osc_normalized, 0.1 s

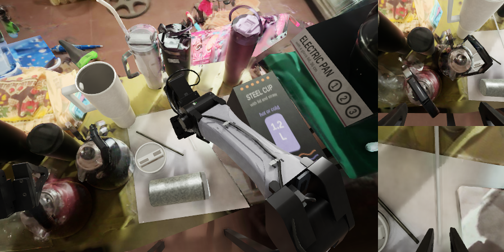R 429 -46 78, 31 7 -95, 25 -97 2, 22. L 279 279 323, 48 2 -88, 1 -100 -1, 92. Camera 179 -19 680, 38 -4 -92, -16 -99 -2

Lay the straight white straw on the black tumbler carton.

[0.012, 0.007, -0.035, 0.000, 0.000, 0.000, 0.54, 0.000, 0.000, 0.000, 0.000, 0.000, 0.000, -1.00]
